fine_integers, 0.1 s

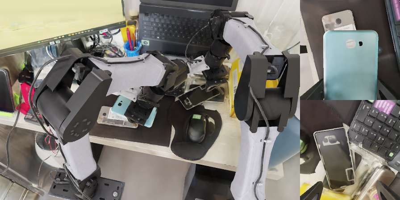R 414 -76 88, 2 16 -99, 86 50 9, 88. L 254 121 68, 8 38 -92, 98 -19 1, 76. Camera -119 -4 715, 54 12 -83, 21 -98 0
41439,-7647,8849,-15238,-26619,-2257,8767,25448,12137,6832,-22022,-18222,-4588,7628

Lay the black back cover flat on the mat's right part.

39555,-8089,7795,-14550,-26316,-940,8732,25529,12139,6949,-21989,-18236,-4573,6510
